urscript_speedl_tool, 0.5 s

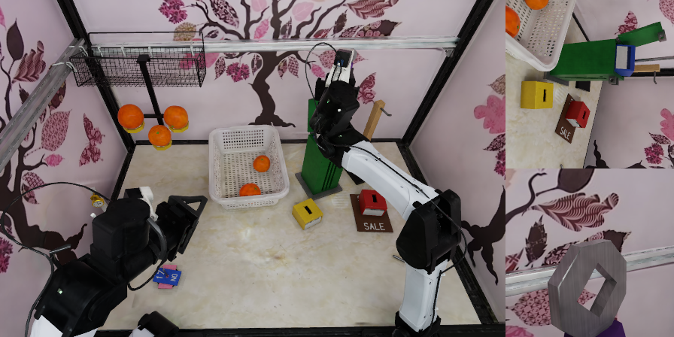R 236 410 677, 43 -18 88, 89 -3 -45, 24. L -117 504 318, 47 42 78, 39 -89 24, 61. Camera 873, 0 76 65, 100 1 0

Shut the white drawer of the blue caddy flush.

speedl(in_tool([0.000, -0.001, -0.001, -0.01, -0.01, -0.01]), a=5) # right
rq_move(255) # right
speedl(in_tool([0.000, 0.000, 0.000, 0.00, 0.00, 0.00]), a=5) # left
rq_move(91) # left
